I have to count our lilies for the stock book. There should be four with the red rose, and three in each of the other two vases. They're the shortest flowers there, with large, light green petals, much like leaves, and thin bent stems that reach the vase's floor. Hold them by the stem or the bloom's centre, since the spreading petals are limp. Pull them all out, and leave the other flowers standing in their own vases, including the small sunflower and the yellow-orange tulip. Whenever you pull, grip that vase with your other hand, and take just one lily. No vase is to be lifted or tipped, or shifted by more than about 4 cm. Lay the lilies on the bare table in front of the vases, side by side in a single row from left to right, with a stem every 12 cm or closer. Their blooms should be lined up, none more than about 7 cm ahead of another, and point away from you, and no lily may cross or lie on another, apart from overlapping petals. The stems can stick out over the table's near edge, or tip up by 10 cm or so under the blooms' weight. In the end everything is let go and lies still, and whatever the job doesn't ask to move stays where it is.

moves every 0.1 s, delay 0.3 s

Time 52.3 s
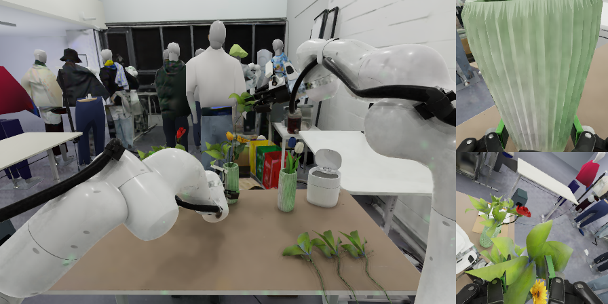C519 R514538490411535530510451586046e584524351 L503640512558534574579500439072e447564368

R499502500
hold
hold
hold
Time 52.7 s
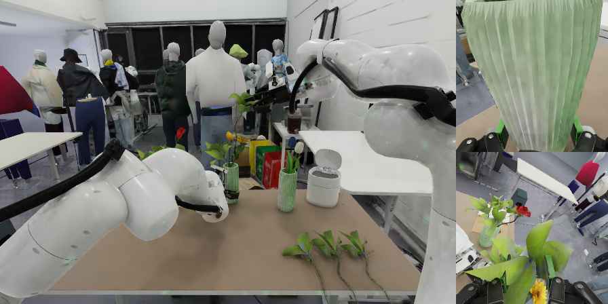C519 R514538490411534530510451586046e585524351 L503640512558534574579500439072e447564368

hold
R505498486495502494490
R509496472489504489490
R512493463487506486490
R512497465487506486490
R511508470486505486490
R510510470486505486490
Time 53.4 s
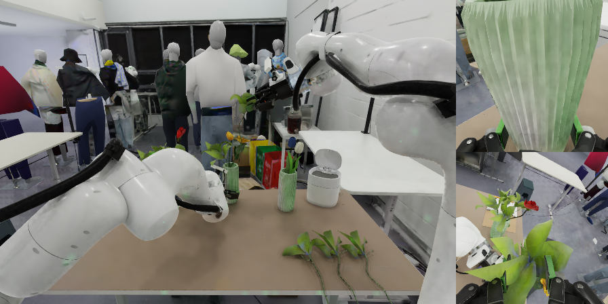C519 R516536482416546529509459591046e587522346 L503640512558534574579500439072e447564368

R512516471487505486490
R510519470487505486490
R506514483492503492490
R506515486493503492490
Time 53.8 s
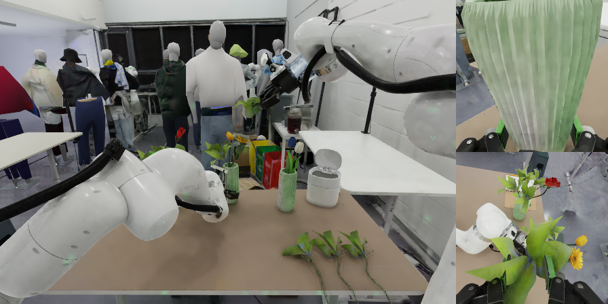C519 R521538469430567524510476597046e592520339 L503640512558534574579500439072e447564368

R509522481490504490490
R507519482492503491490
R507517483493503492490
R510524479490504490490
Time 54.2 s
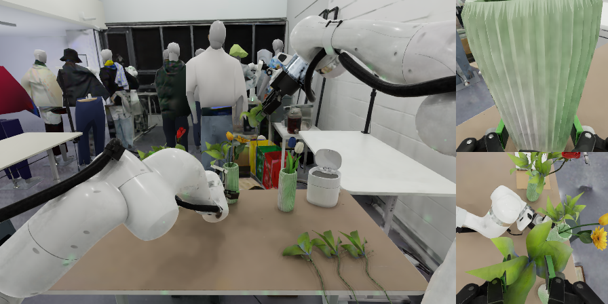C519 R523546460441579517513488599046e594520336 L503640512558534574579500439072e447564368

R506520482491503491490
R506517484492504491490
R510522480490505489490
R507519484492503491490
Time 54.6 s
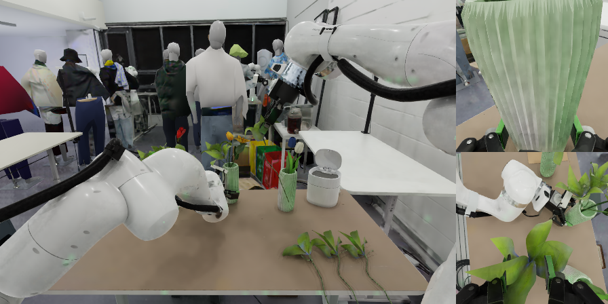C519 R526554452453588508516499599046e594519335 L503640512558534574579500439072e447564368

R506519486493505493490
R509525483491507491490
R506521486493505492490
R505520489493507493490
